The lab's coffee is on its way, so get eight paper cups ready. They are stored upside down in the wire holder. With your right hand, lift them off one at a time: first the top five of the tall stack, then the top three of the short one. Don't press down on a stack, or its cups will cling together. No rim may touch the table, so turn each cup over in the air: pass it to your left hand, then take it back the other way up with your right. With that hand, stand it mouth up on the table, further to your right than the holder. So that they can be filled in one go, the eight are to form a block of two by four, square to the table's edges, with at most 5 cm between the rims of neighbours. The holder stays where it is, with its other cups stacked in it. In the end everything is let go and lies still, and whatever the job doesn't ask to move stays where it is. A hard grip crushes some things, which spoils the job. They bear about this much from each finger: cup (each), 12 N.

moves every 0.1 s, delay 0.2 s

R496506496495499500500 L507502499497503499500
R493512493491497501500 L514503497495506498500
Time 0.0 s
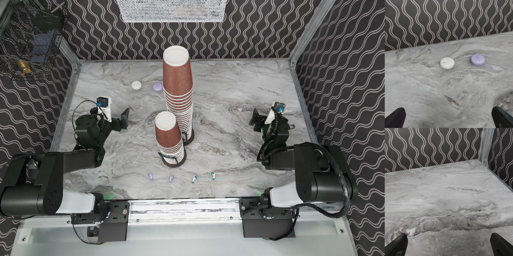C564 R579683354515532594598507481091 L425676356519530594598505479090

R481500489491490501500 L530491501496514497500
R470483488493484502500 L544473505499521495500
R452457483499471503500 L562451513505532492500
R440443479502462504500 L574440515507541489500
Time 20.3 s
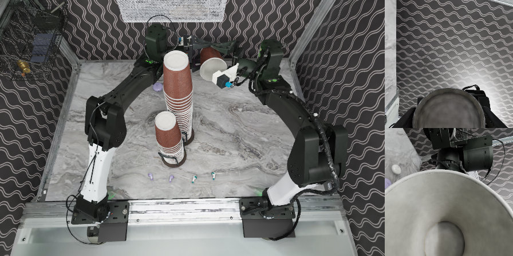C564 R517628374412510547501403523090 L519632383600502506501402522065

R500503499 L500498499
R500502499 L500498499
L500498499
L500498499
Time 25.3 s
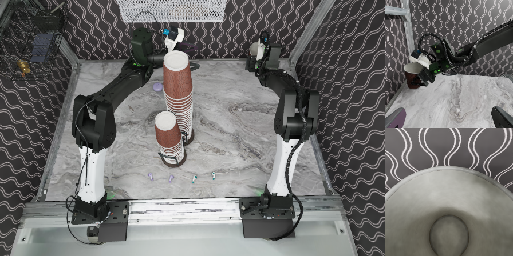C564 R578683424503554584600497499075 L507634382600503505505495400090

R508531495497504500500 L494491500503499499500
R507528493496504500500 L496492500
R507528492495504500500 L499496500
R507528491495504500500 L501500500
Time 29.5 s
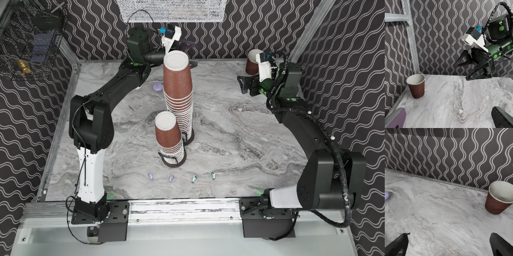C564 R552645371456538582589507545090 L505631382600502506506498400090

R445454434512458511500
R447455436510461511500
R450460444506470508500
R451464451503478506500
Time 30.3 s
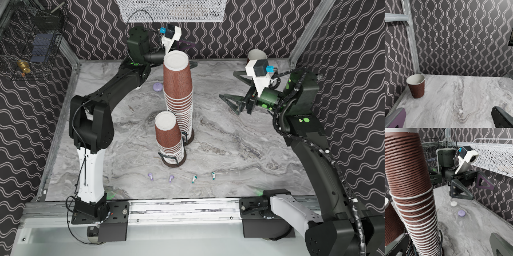C564 R521616336413513548549503587090 L505631382600502506506498400090

R466481495501501500500
R472493500499499500500
R484499506
R491500506
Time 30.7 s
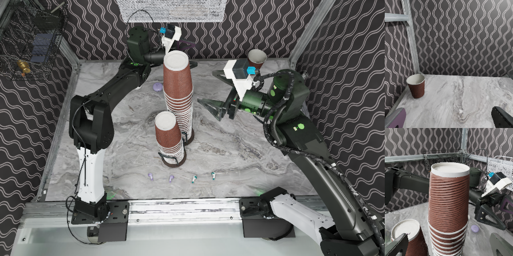C564 R508606329411509545545499589090 L505631382600502506506498400090

R495497505
R496495503
R496495502
R496494502
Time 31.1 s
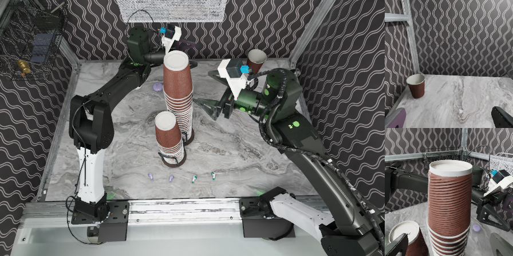C564 R507608330411511545545501589090 L505631382600502506506498400090

R496495502
R497497501
hold
hold
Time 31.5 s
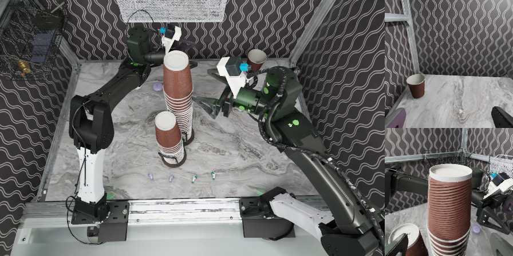C564 R506606330411510545545500589090 L505631382600502506506498400090

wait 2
R495497507502502500500
R491494514504504501500
R478495521504504502500
R468496525504503502500
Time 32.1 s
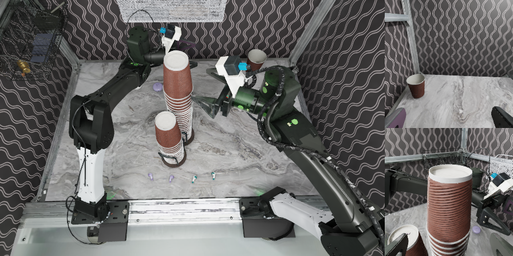C564 R504606331412511545546500589090 L505631382600502506506498400090

R465497521503502502500
R470497518503501501500
R480496510502500501500
R486495506502499501500
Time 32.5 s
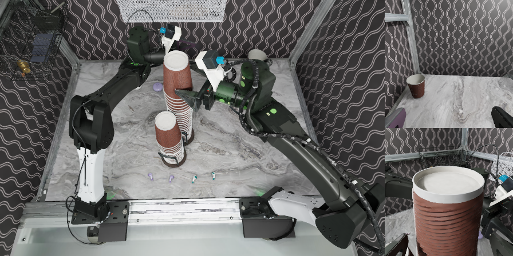C564 R492610337412513545545501589090 L505631382600502506506498400090

R493494502502499502500
R497494501503500502500
R499494501503500502500
R500494501503500502500
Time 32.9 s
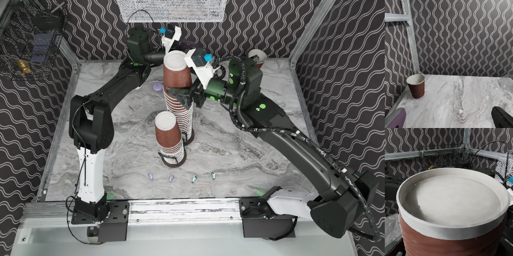C564 R489610339411513544545501589090 L505631382600502506506498400090

R500494501503500502500
R500495500
R500496500
hold
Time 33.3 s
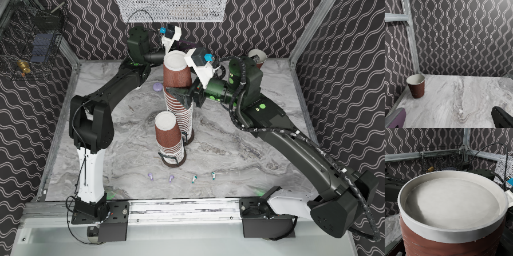C564 R489609339411512544545501589090 L505631382600502506506498400090

hold
hold
R500503500
R500503500
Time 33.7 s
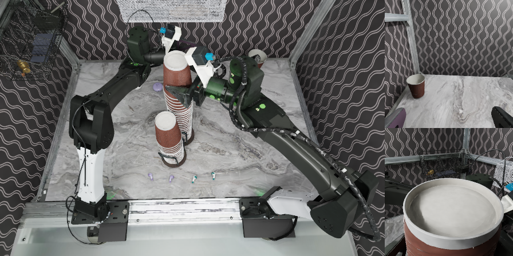C564 R489607339411510545545499589090 L505631382600502506506498400090

R500503500
R500504500
R500503500
R500503500
R500503500499500499484
R500503500499500499484
R500503500499500499491
R500503500
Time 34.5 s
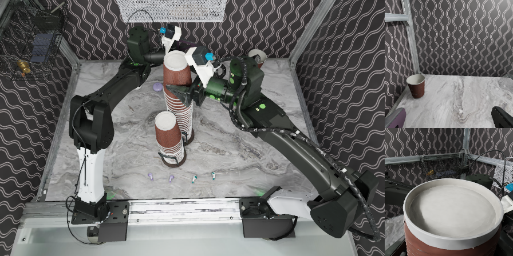C564 R489607339411510545545499589076 L505631382600502506506498400090

R500503500
R500503500
R501504499497500498500
R501505498494500496500
R501494498493500495500
R501483498492500495500
R501462498494500496500
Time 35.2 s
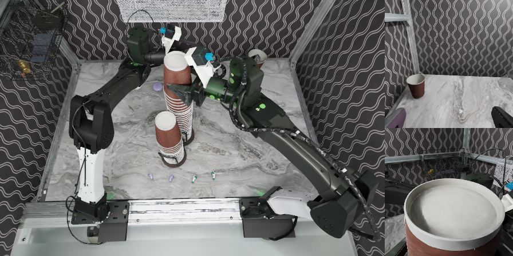C564 R489608339411512545545501589076 L505631382600502506506498400090

R501443497496499498500
R500436493499497499500
R498442490499495500500
R507457494499493499500
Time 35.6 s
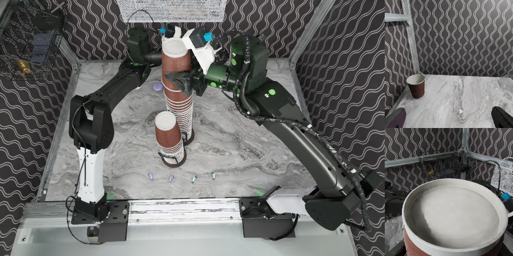C564 R489591339412514545545502589076 L505631382600502506506498400090

R514465499499491499500
R533471515504492501500
R550472528509493503500
R554496537510491502500
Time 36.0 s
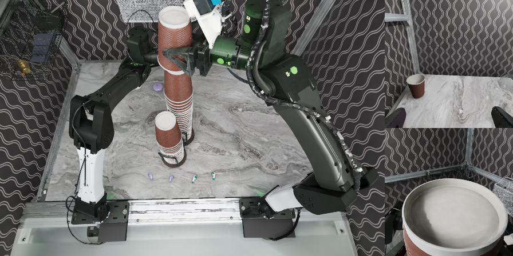C564 R493576341409512541541501591076 L505631382600502506506498400090

R550515539511488501500
R538540537510485500500
R530557537509483500500
R522566535509484500500
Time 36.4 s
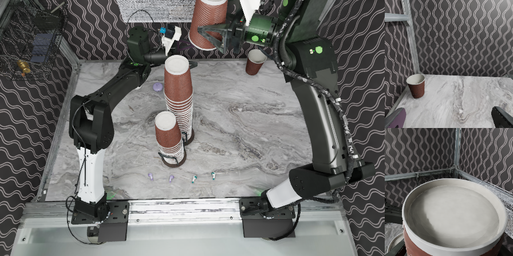C564 R512580357409509540540497592076 L505631382600502506506498400090

R519566534510485500500
R515566531510489500500
R512565531510492500500
R508568530508496500500
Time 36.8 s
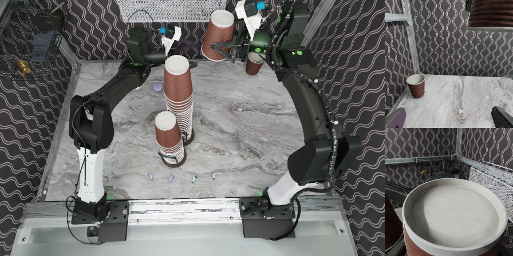C564 R519607371405510530530499595076 L505631382600502506506498400090

R505569530507499500500
R502562525505500501500
R499553520503500501500
R497535512502499501500 L507503504498499501500
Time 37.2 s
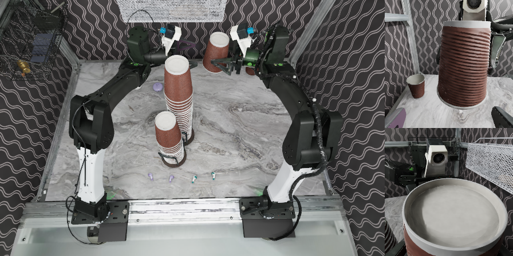C564 R519633380405510528528500596076 L505631382600502506506498400090

R495524506499499500500 L513507507497497502500
R498511503 L528507508497497503500
R499506502 L541504507499497503500
R499505501 L545498504
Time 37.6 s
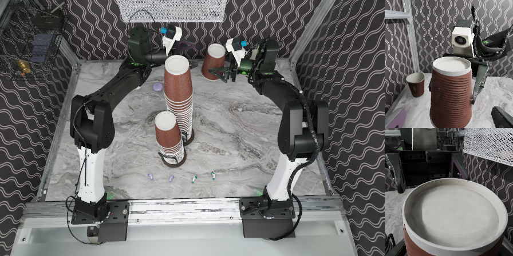C564 R519642383405510528529501596076 L507633383600503507507496400090

R499505501 L540495502501499501500
R499505501 L526493502502499500500
R499505501 L516492502503500499500
R499504501 L506494504
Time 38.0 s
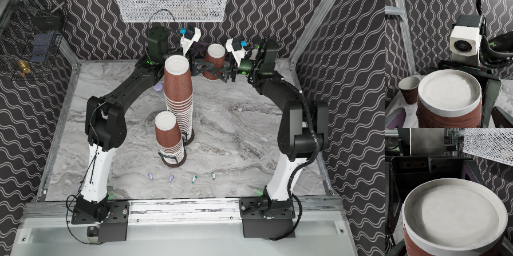C564 R519642383405510528529500596076 L522633382600504504504497400090

R499503501 L502494505
L501495503
L500494503
L500494503
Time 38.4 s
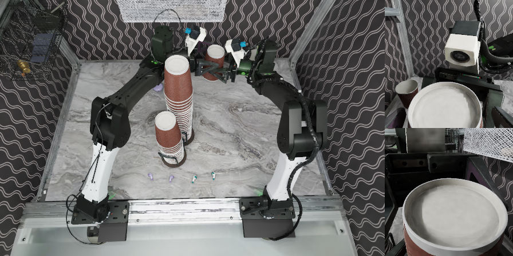C564 R519644383405510528528501596076 L524633382600504504504497400090

L500494503
L500494503
L500497502
hold
hold
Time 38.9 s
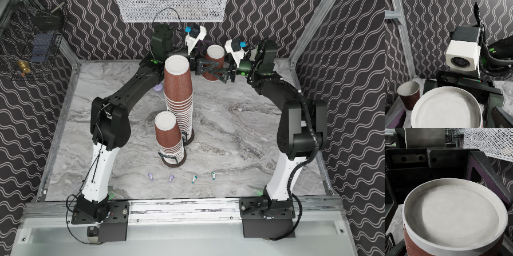C564 R519644383405510528528501596076 L524631383600503505505499400090

hold
hold
hold
hold
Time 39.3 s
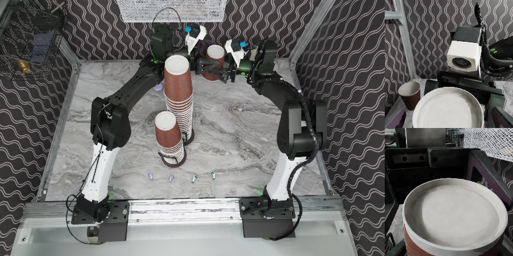C564 R519644383405510528528501596076 L524632383600504505505499400090

hold
L500500500500500500472
L500500500500500500472
L500500500500500500485
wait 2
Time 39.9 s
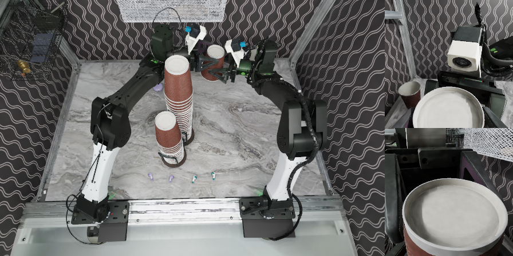C564 R519644383405510528528501596076 L524632383600504505505499400065

hold
R500500498500499500515
R500500496500498500515
R507501492500497500509
R514502487500496500500
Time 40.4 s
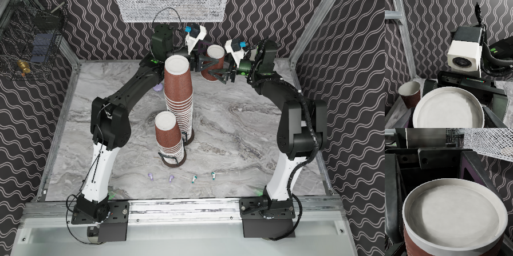C564 R519644383405510528528501596089 L524632383600504505505499400065

R530501484505497498500 L492498498497501499500
R543499481510498495500 L484497496494502499500
R545494484526502488500 L483498497475500498500
R537486486541503481500 L482493499458499497500
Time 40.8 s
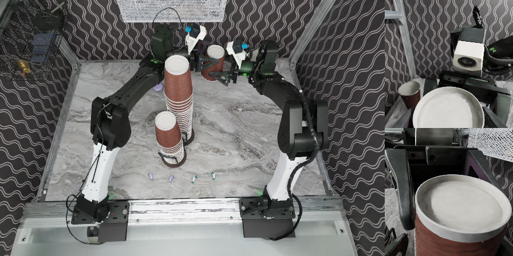C564 R524645382404511526526496596089 L523633383600504505505496400065

R523476486556502476500 L486481498444498496500
R518473488564502472500 L490473495436498494500
R515474489565503471500 L493472493431498494500
R514474490564504471500 L493472493428498494500
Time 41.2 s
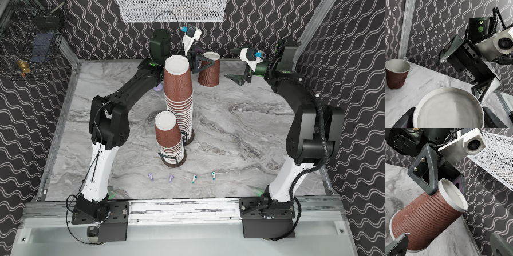C564 R534639380407513535523447581090 L521639385600506506508448415065

R510476491556505475500 L493472493428498494500
R506476492549505478500 L493472493427498494500
R500483490533503486500 L493472493435498494500
R495491488519501492500 L493472493442498494500
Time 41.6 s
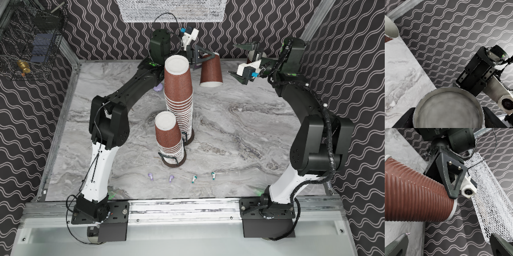C564 R535632378411512544507408538090 L521639384600506506507405471065

R497496490509501496500 L493472493461499495500
R497498492504501498500 L493472493477500496500
R495495497503504499500 L493472493490500496500
R492493500503506499500 L493472493497500497500
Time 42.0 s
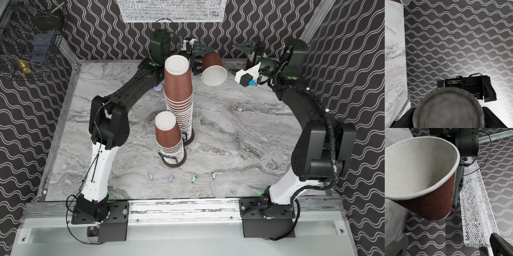C564 R534631377412510546501403524090 L521639384600505506504402520065

R477493498502506500500 L493473493500500497500
R466492496501505500500 L493473494502500497500
R464494493500503501500 L493475494503501497500
R469494492 L495481496504501498500
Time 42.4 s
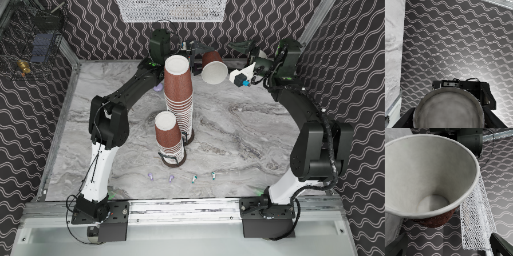C564 R527631377413511548500402522090 L520637383600505506503403526065

R481495491499502501500 L497492498
R487495490499501501500
R495494492 L501506501
R500494493 L501506501
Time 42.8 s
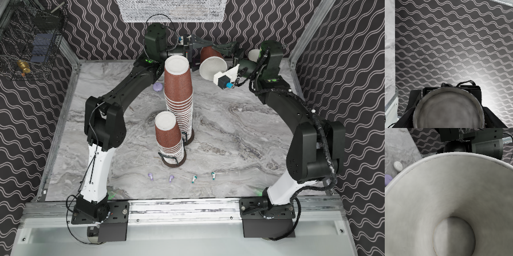C564 R517631376412511546499402522090 L519631382600502506501402522065

R502494493 L501506502
R502494493 L501505502
R502494493 L501505502
R502494493 L501505502
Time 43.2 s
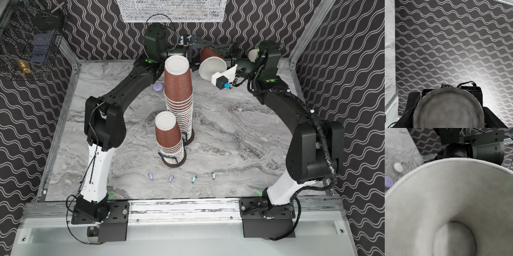C564 R516631375412511546499402522090 L519631382600502505501402522065

R501493494 L501505502
R501494497 L501505502
L501505502
R500502501 L501505502
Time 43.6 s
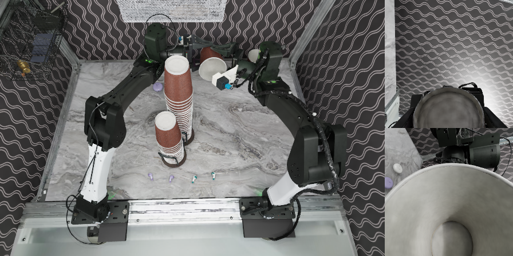C564 R517629374412510547500402522090 L519631382600502505501402521065

R500503501 L501504502
R500502501 L501504502
L501503501
L501503501
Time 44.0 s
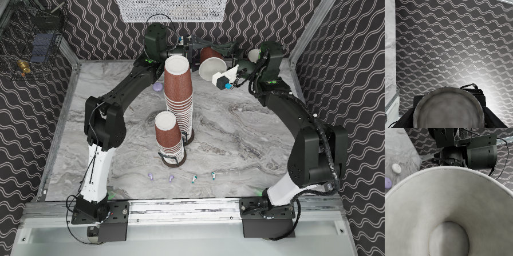C564 R517629374412510547500402522090 L519631382600502505501402522065

L501503501
L501503501
L501502501
hold
hold
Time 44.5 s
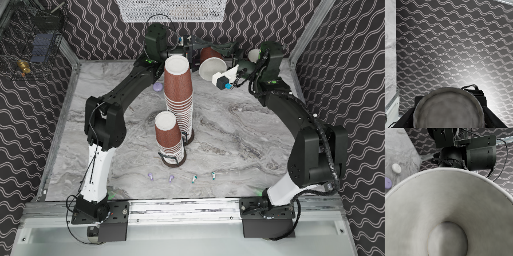C564 R517629374412510547500402522090 L519632382600503505501403522065

L500497499
L500497499
L500498499
L500498499
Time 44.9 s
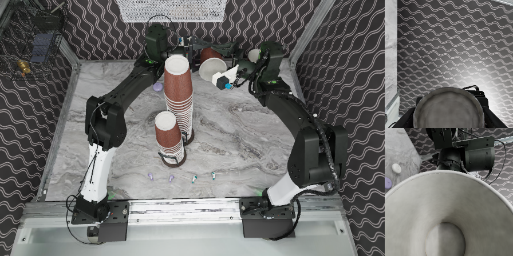C564 R517629374412510547500402522090 L519632382600503505502403523065

R500502500500500500482 L500498499
R500502500500500500482 L500498499
R500501500500500500490 L500498499
hold
hold
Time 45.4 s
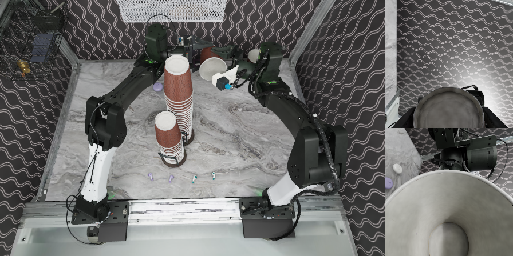C564 R517630374413511547500403523075 L519632383600503506501403522065

hold
L499499498501501500525
L499498497501501499525
R506496500500499501500 L491497495504502499515
R513494499500497502500 L484496494506503499500
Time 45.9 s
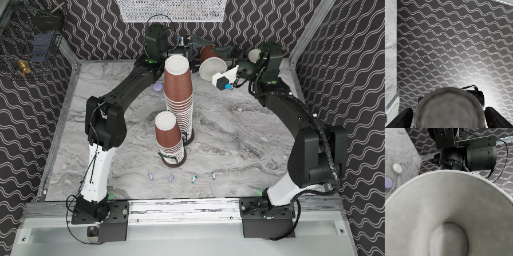C564 R517630374413510547500402522075 L519632383600503506501402522089

R536494510496507508500 L472494494515502499500
R558495521492516513500 L462485495525501499500
R571506539484530521500 L466483498541500500500
R569518548477538528500 L476483500554499500500
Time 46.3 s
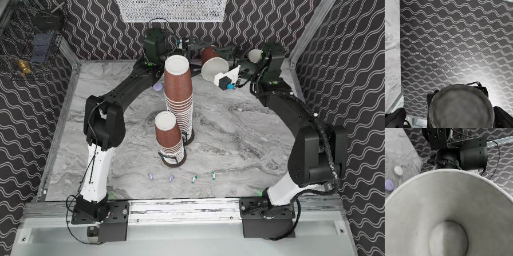C564 R523630375414508550506404526075 L514636382600503505502401516090

R551538549469541533500 L489483495562501500500
R542551549465542535500 L495484491565502501500
R537557545463543535500 L496483490566502501500
R532558541462544534500 L495481490568502501500
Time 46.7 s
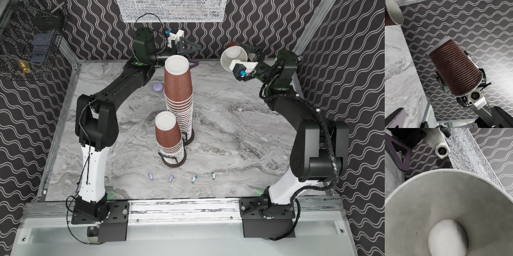C564 R541640389437508577542419542075 L508636384600503507505405468090

R528558537463545532500 L494480491568503501500
R527558535463545531500 L493480491568503501500
R527554536466546530500 L493481492563502501500
R526553535467546529500 L492482493559501501500
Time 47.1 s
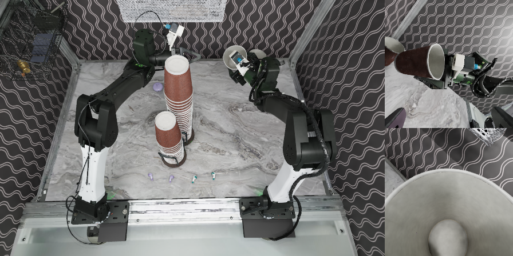C564 R546659401467527590578454542075 L508636383600503506507440420090

R522554539470543527500 L491484494549501500500
R517556542472539526500 L491484495540501500500
R511548541484526519500 L492484495527501500500
R506538537495514512500 L493485495517500500500
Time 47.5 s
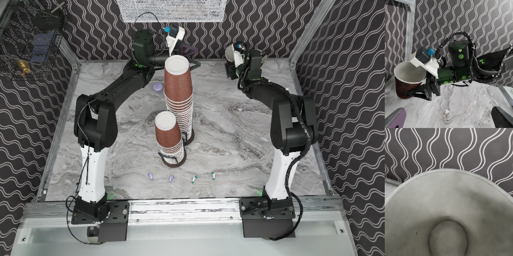C564 R549674416493548587598487516075 L507636383600502506506483402090

R504534520499506505500 L494485495510500499500
R502528512502502502500 L494485495506500499500
R503518506502501501500 L494485495504500499500
R503512503501501500500 L494485495504500499500
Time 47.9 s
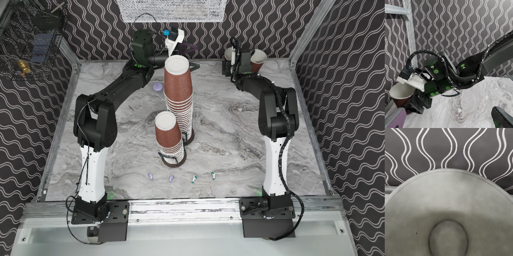C564 R550689423497555583600496506075 L507636383600502506506494400090

R503509501 L494486496503500499500
R503509500 L496490497
R503508500 L498497499
R503507501 L500503500
